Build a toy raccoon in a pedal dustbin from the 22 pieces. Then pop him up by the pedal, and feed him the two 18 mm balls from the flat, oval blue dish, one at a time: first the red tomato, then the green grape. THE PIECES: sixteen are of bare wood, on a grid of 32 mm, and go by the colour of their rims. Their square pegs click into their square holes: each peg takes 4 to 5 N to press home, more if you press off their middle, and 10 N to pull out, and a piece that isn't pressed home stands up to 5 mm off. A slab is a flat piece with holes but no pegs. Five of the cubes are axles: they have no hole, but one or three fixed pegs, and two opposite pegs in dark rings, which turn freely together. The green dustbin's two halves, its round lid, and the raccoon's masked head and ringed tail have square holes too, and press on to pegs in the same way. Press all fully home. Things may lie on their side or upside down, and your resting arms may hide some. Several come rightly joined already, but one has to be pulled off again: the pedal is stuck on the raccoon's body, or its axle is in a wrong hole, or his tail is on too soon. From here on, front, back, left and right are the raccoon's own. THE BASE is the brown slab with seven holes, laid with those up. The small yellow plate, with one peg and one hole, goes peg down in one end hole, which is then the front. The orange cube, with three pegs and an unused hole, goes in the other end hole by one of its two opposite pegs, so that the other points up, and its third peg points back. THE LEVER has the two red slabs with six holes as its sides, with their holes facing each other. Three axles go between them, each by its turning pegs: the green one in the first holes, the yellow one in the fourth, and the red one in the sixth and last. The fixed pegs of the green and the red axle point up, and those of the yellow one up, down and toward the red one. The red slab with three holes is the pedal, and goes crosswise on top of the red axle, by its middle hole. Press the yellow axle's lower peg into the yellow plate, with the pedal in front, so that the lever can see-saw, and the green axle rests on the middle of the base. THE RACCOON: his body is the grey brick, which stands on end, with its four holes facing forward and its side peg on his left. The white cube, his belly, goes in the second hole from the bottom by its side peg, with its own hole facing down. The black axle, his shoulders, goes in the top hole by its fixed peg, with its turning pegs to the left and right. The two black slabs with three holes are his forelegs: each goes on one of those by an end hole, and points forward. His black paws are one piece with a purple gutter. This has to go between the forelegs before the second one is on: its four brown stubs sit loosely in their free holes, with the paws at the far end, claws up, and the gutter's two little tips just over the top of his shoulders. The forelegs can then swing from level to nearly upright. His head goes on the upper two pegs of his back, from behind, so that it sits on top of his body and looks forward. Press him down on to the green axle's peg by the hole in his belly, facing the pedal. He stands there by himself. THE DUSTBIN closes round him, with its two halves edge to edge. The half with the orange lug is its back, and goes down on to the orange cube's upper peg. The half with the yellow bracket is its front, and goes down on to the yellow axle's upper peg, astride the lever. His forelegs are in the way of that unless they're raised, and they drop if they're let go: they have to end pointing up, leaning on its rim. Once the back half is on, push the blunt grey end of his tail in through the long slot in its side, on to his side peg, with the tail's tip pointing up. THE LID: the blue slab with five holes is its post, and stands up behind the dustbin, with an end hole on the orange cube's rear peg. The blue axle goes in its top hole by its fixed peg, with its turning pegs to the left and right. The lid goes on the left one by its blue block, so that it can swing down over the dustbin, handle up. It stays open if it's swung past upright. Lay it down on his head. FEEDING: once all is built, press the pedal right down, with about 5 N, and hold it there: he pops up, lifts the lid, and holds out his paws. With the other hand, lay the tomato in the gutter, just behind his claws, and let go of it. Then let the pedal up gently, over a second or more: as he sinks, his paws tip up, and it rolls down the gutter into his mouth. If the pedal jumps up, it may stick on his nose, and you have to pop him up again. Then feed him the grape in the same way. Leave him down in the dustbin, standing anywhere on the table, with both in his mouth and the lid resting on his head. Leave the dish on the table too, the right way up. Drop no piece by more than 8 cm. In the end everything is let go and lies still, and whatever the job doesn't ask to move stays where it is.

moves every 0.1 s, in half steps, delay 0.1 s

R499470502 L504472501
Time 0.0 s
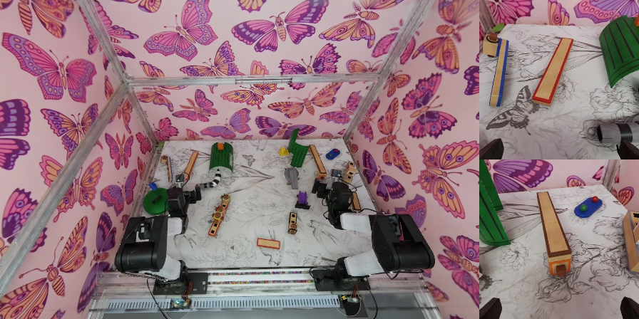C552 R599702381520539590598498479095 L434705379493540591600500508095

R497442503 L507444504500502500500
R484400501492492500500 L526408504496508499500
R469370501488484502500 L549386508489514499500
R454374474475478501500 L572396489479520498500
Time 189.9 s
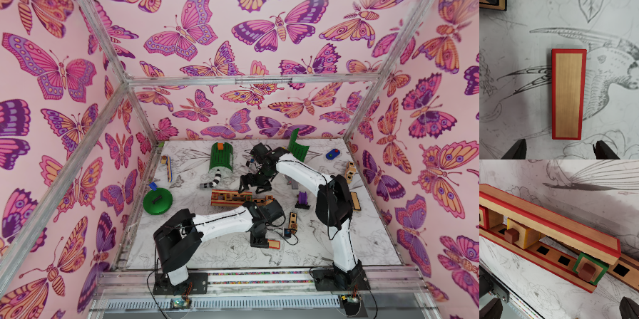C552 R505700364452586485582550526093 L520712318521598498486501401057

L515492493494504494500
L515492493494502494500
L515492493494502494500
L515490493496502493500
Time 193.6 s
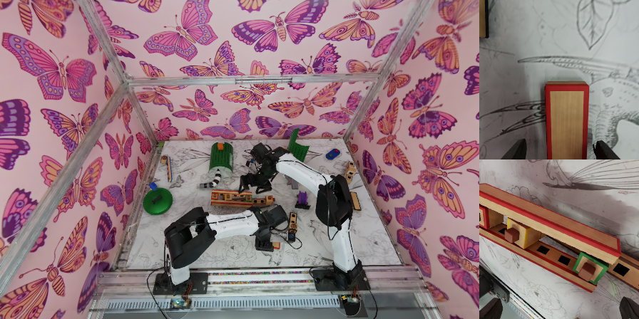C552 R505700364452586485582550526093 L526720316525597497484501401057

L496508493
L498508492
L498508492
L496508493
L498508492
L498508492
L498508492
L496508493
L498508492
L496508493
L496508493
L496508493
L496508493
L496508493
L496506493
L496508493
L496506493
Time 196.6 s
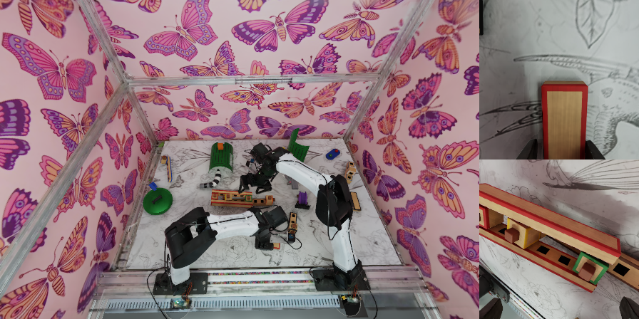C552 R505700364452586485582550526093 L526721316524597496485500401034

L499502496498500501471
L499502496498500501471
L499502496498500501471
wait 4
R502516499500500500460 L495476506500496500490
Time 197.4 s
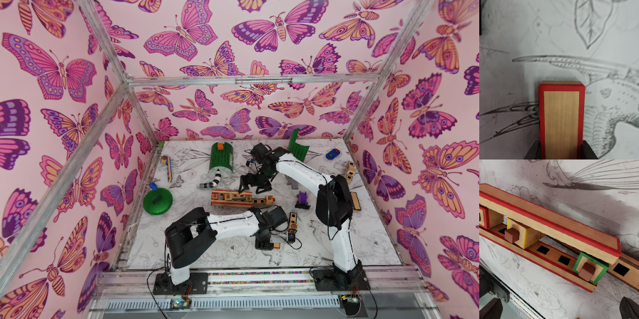C552 R505700364452586485582550526093 L526721316524597496485499401030

R504530499501500502460 L491452513501492502490
R504534499501500502460 L482428524501484504490
R505534496501500502460 L476404537502478501490
R501520502503500503460 L475398543506476498490
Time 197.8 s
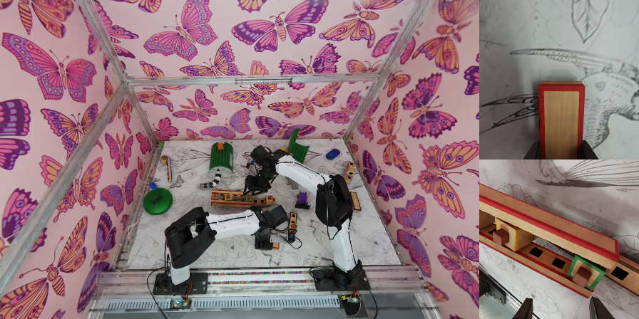C552 R506703363453587484583550525036 L525718316521598494488497401030

R499512502503500503474 L463400551508470500490
R501504502503500503492 L451408553509466503490
L447418552510464505490
R504504499 L440418556511460507490
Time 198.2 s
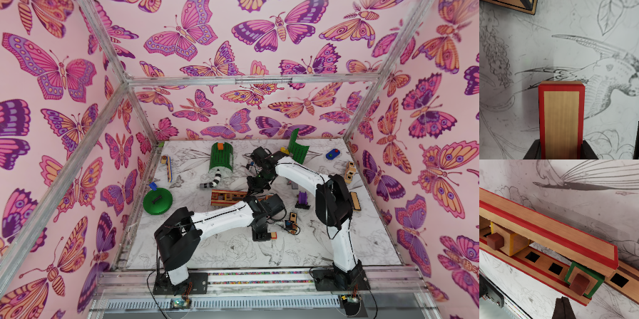C552 R506705363452586485582550526000 L520707321521598498501497400030

R503502497 L435416555512458507490
R503502497 L440422550512462505490
R503502497 L435422547512460505490
R503502497 L430420544512458505490
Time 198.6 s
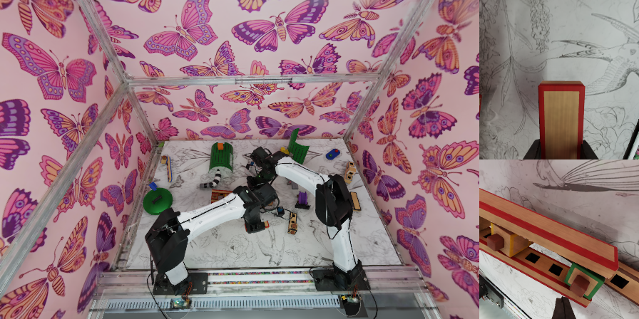C552 R505705364452586485582550526000 L513699328517598503520500402030

R505502496 L435426541512462505490
R505502496 L428424539512460505490
R505502496 L423422536512458505490
R505502496 L430430532512462505490
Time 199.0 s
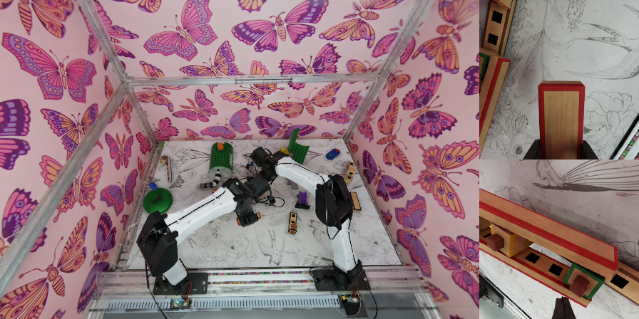C552 R505705364452586485582550526000 L504692332514599508538502407030

R503502497 L424428532514458506490
L419430531514454506490
R501492502 L433440527512462505490
R501492502 L432444531514458504490
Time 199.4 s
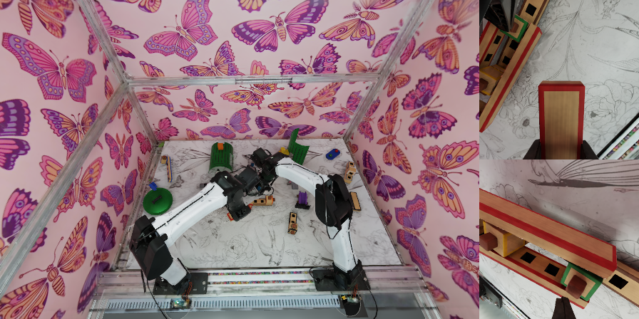C552 R506706363452587485583550526000 L495685336509599512555505417030

R501492502 L433450535514454504490
R501492502 L432460544514446504490
R500492500 L436466551516442504490
R500492500 L444478555518442503490
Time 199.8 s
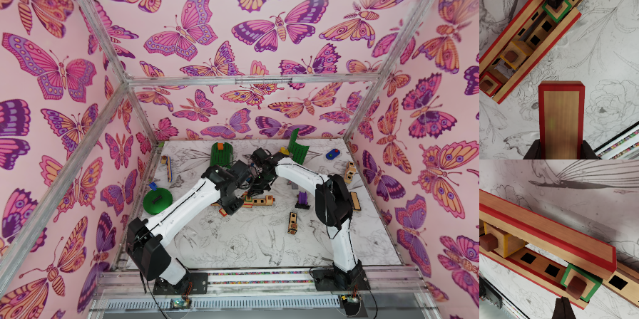C552 R506706363452587485583550526000 L487682341503599515572508431030

R500492500 L449486559518442503490
R500492500 L453498567517442501490
R500492500 L459506571517442501490
R500492500 L463512570517446501490
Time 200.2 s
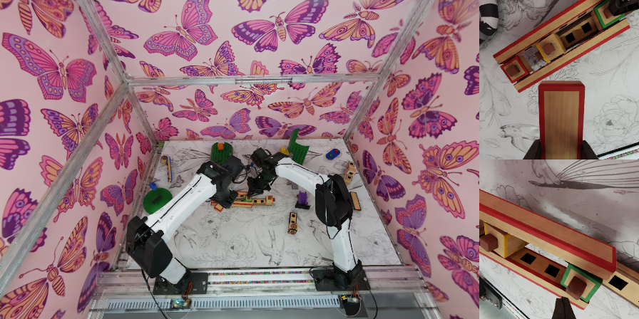C552 R506706363452586485583550526000 L480683347498598517588510453030

R500492500 L464514567517448501490
R500494500 L462514562517454501490
L461518556518456503490
L463520549516462504490
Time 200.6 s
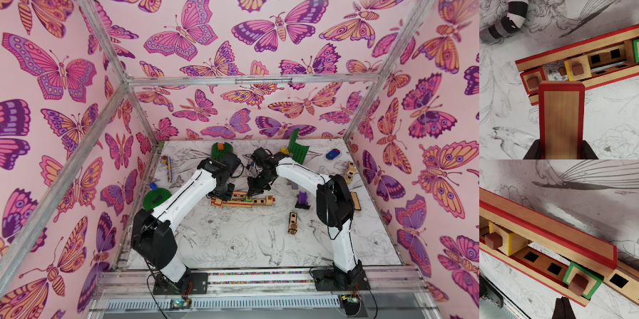C552 R506705363451586486582551526000 L477687355494598520596511475030

L465520544516466504490
L470510538514474504490
L472508532514480504490
L473504529514484504490
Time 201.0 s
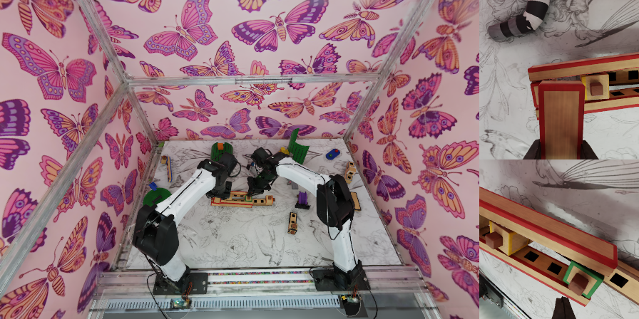C552 R506705363451586486582551526000 L474692358492597521599511488030

L472506525514486504490
L474504525514486504490
L475498522514490504490
L477496522514490504490
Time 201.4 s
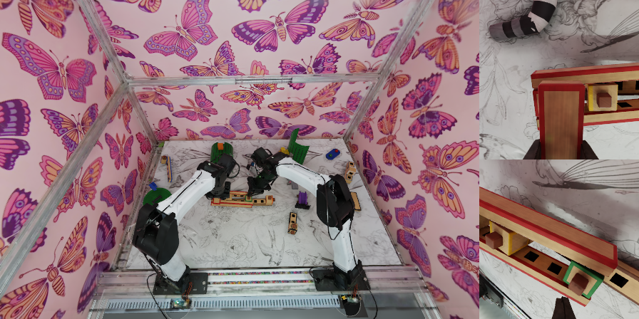C552 R506705363451586486582551526000 L473695360491597522599510494030

L477496520514490504490
L475496520514490504490
L477490520514492504490
L479484519514494504490
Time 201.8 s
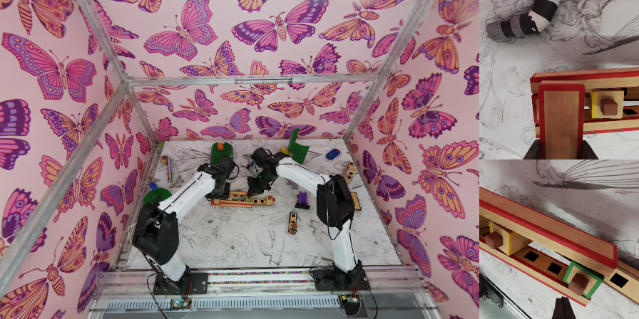C552 R506705363451586486582551526000 L472698360491597523599510496030

L481480518512494505490
L480478517512494505490
L479478515512494505490
L479478515510494505490
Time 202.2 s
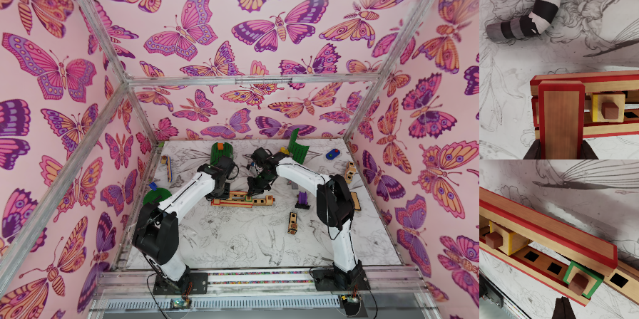C552 R506705363451586486582551526000 L472698361492597524599510496030

L479478515510494505490
L477478515510494505490
L479478515510496505490
L479478515510496505490
L479478515510496505490
L479478515510496505490
L479478515510496505490
L481480514510496505490
L481478514510496505490
L483480513509496503490
L486480510509498503490
L486480510509498503490
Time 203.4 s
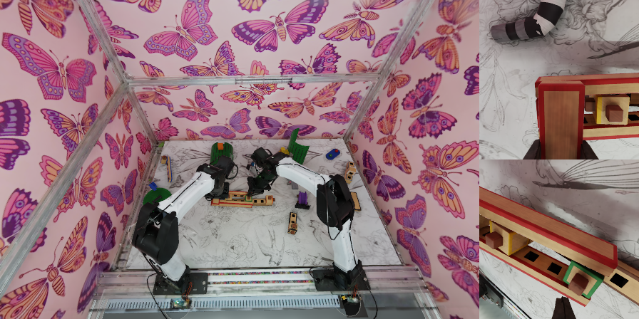C552 R506705363451586486582551526000 L471698361490597524599510497030

L486480510509498503490
L486480510509498503490
L488480510509498503490
L488480510509498503490
L488480510509498503490
L488480510509498503490
L488480510509498503490
L490482509509498501490
L492486509506498500490
L495492506
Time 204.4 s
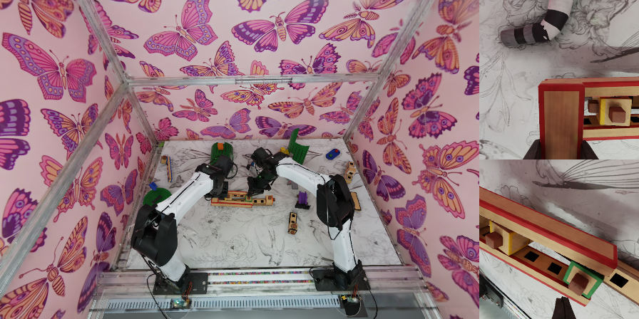C552 R506705363451586486582551526000 L470696362489596527599512499030

L499498502
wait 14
R501506502 L499506504498500501490
R499512502 L498512507496498501490
R499518502 L498516507495498504490
R499524502 L500520506495498504490
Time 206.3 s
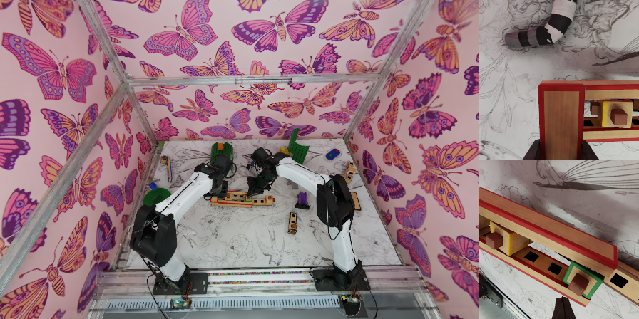C552 R506705363451586486582551526000 L469696363489595528599512500030

R498528501 L502520506495498504490
R498528501 L504516505
R506538498494500495500 L503514503
R511546495493500492500 L503512503
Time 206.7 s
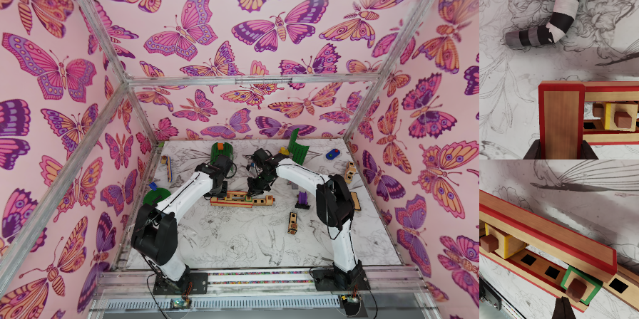C552 R506707363451586486582551527000 L469697363488596527599513500030

R515552493492500488500 L503512503
R515548493493502490500 L503514503
R515544493492502488500 L503514503
R517550493492502486500 L503514503
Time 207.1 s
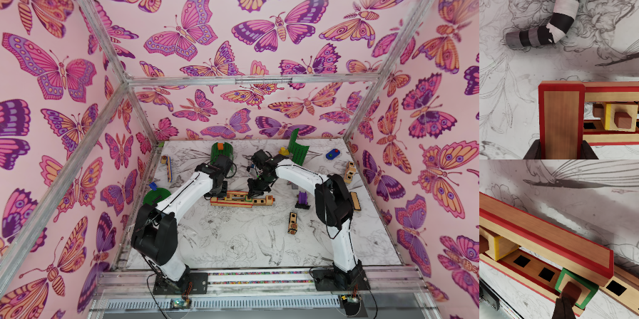C552 R506709363451586485582551526000 L469697363488595527599513500030

R520554492493502483500 L503514503
R522560489490502482500 L503514503
R526564488490502480500 L503510503
R527568486489502478500 L502504501
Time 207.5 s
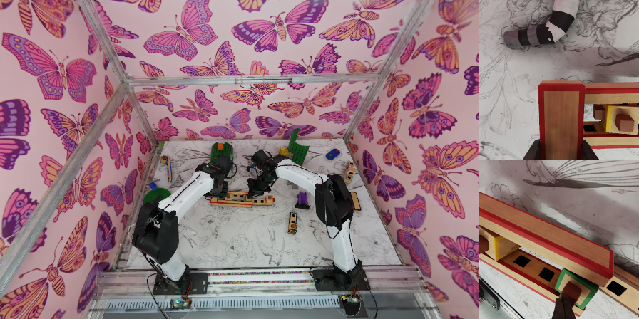C552 R506709363451586485582551526000 L469698363487596526599513500030

R527568486489502478500 L503498503
R527568486489502478500 L503496503
R527568486489502478500 L503496503
R527568486489502478500 L503496503
R527568486489502478500 L503496503
R527568486489502478500 L502496501
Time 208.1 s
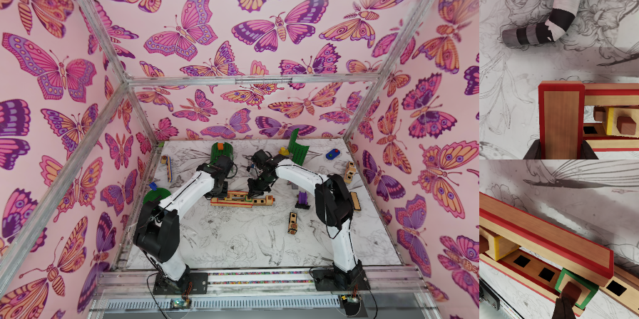C552 R506709363451586485582551526000 L469699363487596525599513501030

R527568486489502478500
R527568486489502478500
R527568486489502478500
R527568486489502478500
R527568486489502478500
R527568486489502478500 L500504500
R527568486489502478500 L499508498498500501490
R527568486489502478500 L499512498496500501490
R527568486489502478500 L499516498
R527568486489502478500 L499518498494500502490
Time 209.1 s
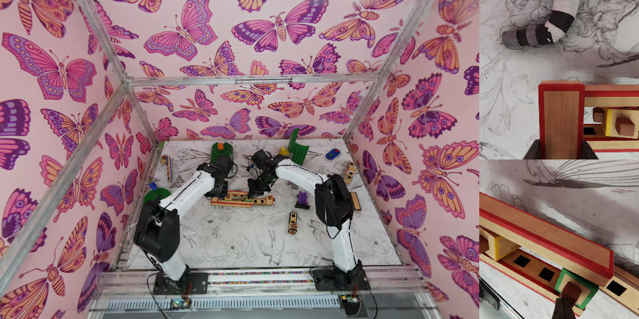C552 R506709363451586485582551526000 L469699364487596525599513501030

R527568486489502478500 L498518499
R527568486489502478500 L499514498
R527568486489502478500 L499510498
R527568486489502478500 L499508498
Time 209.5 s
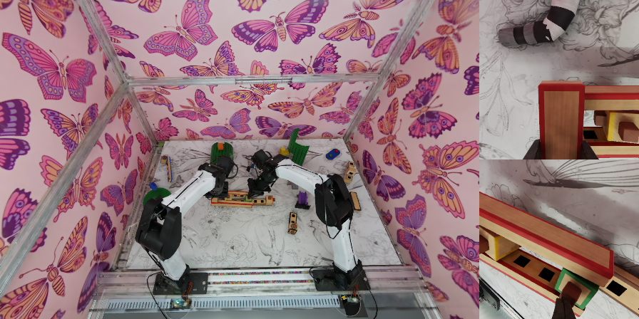C552 R506709363451586485582551526000 L469701364486596524599514500030

R527568486489502478500 L499508498
R527568486489502478500 L499508498
R527568486489502478500 L499508498
R527568486489502478500 L499508498
R527568486489502478500 L499506498
R527568486489502478500 L499506498
R527568486489502478500 L499506498
R527568486489502478500 L499504498
R527568486489502478500 L499504498
R527568486489502478500 L499504498
R527568486489502478500 L499504498
R527568486489502478500 L499504498
R527568486489502478500 L499504498
R527568486489502478500 L499504498
R527568486489502478500
R527568486489502478500
R527568486489502478500 L500508492497500503490
R527568486489502478500 L498514488495502504490
R527568486489502478500 L497520482492502507490
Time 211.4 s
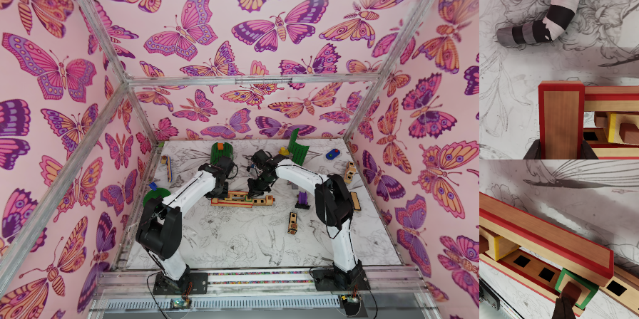C552 R506709363451586485582551526000 L469702364486596523599514500030

R527568486489502478500 L493526477488500508490
R527568486489502478500 L489532472486500510490
R527568486489502478500 L486538469483500512490
R527568486489502478500 L485540463481500512490
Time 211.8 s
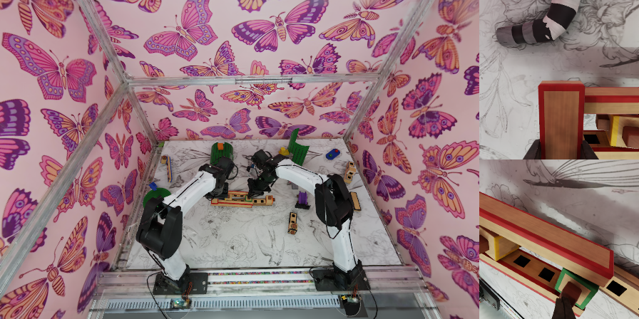C552 R506709363451586485582551526000 L469703364485596524599515501030

R527568486489502478500 L485542457476500511490
R527568486489502478500 L485542457476500511490
R527568486489502478500 L485540457476500510490
R527568486489502478500 L487540456476500510490
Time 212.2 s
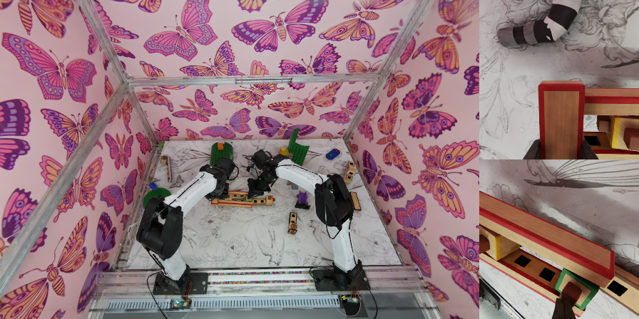C552 R506709363451586485582551526000 L469703364484596524599516501030

R527568486489502478500 L487540458476502510490
R527568486489502478500 L493530469481502508490
R527568486489502478500 L496518480489502504490
R527568486489502478500 L500510487492502502490
R527568486489502478500 L504502493498502501490
R527568486489502478500 L505500494
R527568486489502478500 L505498496
R527568486489502478500 L503498497
R527568486489502478500 L503498497
R527568486489502478500 L503498497
R527568486489502478500 L503498497
R527568486489502478500 L503498497
R527568486489502478500 L505498496
R527568486489502478500 L505498496
R528568487489502478500 L505498496
R518552490492500481500 L503498497500502500522
R510540493493500485500 L503498497500502500522
R505530494496500487500 L503498497500502500520
R502522499496500489500 L503498495
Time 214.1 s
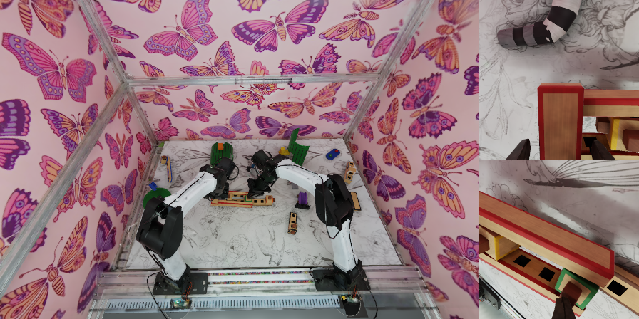C552 R506709363451586485582551526000 L469703364484596525599516501051

R501516502499500490500 L502498493
R497512503500500492500 L500498494
R495508504502500493500 L500498494
R494506502 L500498494
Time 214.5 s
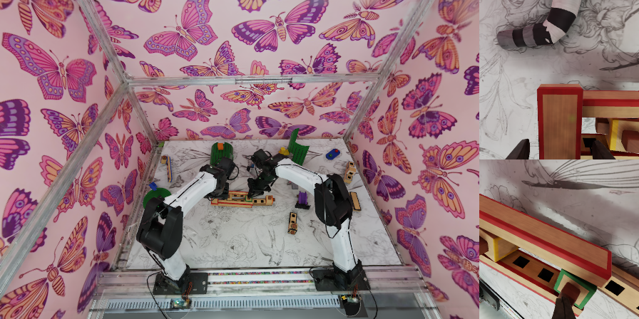C552 R506709363452586485583550526000 L469703364484595525599516501051

R494502500 L500498494
R496496499 L500498494
R495496497 L500498494
R497500497 L501498496
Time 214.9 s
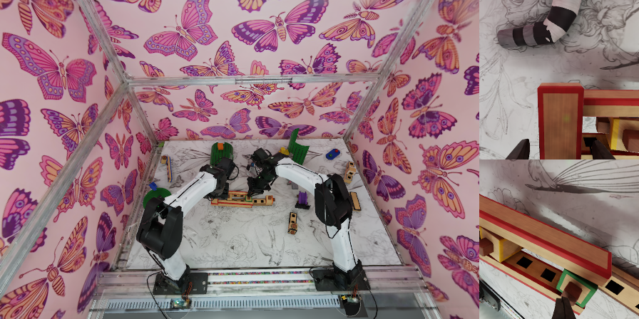C552 R506707364452587486583550526000 L469703364484596525599516501051

R496506495498500494500
R496508495
R496508495
R497508497
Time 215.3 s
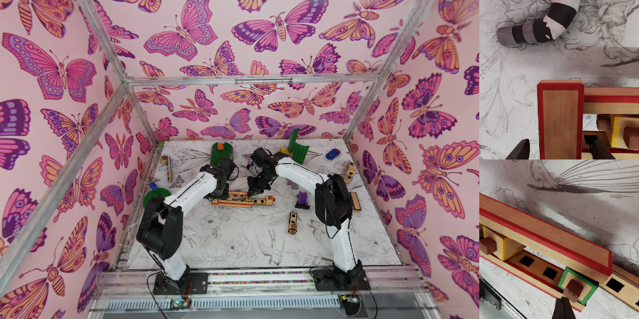C552 R506707364452587486583550526000 L469703364484596524599517500051

R497508497
R496508495
R496508495
R496508495
R496508495
R496508495
R497506497
R498506499
R498506501
R501506502
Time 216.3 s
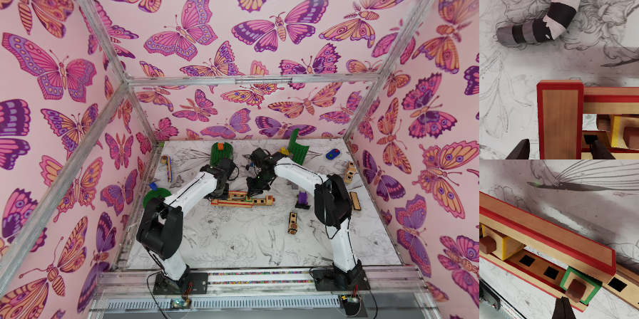C552 R506707363453587485583549526000 L469703363484596524599517500051

R501506502
R498506501
R498506501
R499506502
R498504501
R499504502
R500504500
R500504500
R500504500
R500506500
R512478507 L509472495
R524450511 L519446488498504501500
R530424516507498504500 L536440493497514497500
R534412515517494509500 L546450499498520492500
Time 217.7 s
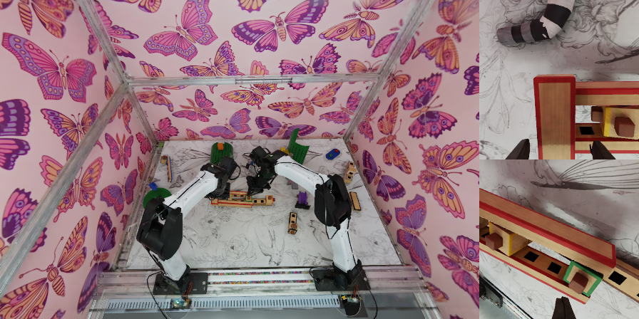C552 R506703364454587485583548527000 L471699363485596525599516498051

R541406511522492512500 L547472496493524490500
R540388507530490516500 L549494496489530491500
R539380503534490517500 L553504503489532491500
R538386501534488517500 L557514508489534491500
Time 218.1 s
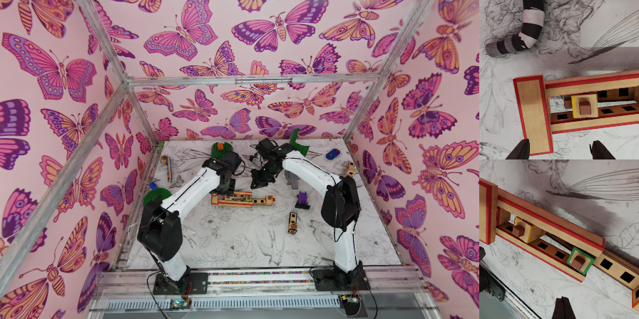C552 R510691366450586492580550534000 L479692363493596526599511487051

R531424499524490511500 L544520507490526495500
R533430498524490509500 L544520507492528494500
R536428493526490509500 L552518511493530492500
R541412492531490512500 L562516517496534489500
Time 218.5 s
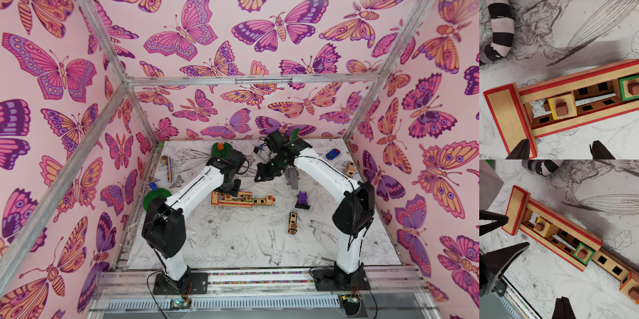C552 R513679367445583501575549544000 L485693363500597523596507473051

R535422491526492511500 L549516516497526490500
R537418491531492512500 L550516514497528490500
R538422488532492509500 L555514517498530488500
R542418485535490510500 L565514520498534486500
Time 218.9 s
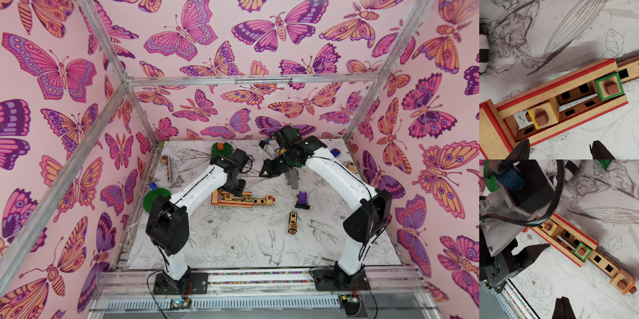C552 R517668365441580509571547553000 L491693364507597521592502461051

R543404485539490511500 L568516519500538485500
R547400482543490512500 L570518516500538485500
R546406480541490511500 L569518514500538485500
R556418479542494506500 L574516515502540485500
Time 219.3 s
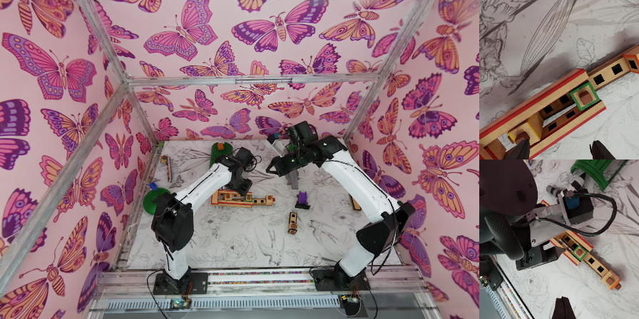C552 R523655362436575519567540563000 L499694365516597519584497446051

R563428481540498502500 L577516514503542482500
R560444484536502502500 L569516513504538484500
R568474496526512496500 L568518511503538482500
R577504506516522491500 L569520513503538482500
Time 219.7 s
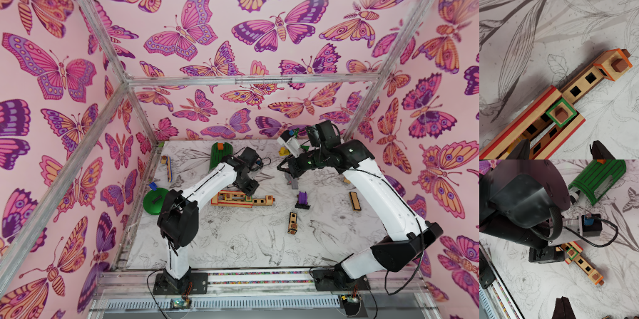C552 R531646359435570529565532569000 L507695366524596516574493434051

R582524517511528488500 L569520513503538482500
R586530515510530486500 L570522510505538482500
R586526514510532486500 L571522508505538482500
R587520511512532486500 L571522508505538482500
